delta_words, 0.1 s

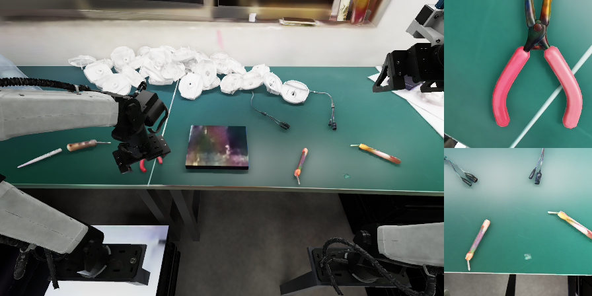R 364 241 352, 1 87 49, 100 0 -2, 94. L -238 503 356, -15 97 16, 84 4 54, 94. Camera 547, -1 78 63, 100 1 0

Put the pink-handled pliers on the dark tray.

L right 1 down 26 away 19 tipaway 3 tipright 1
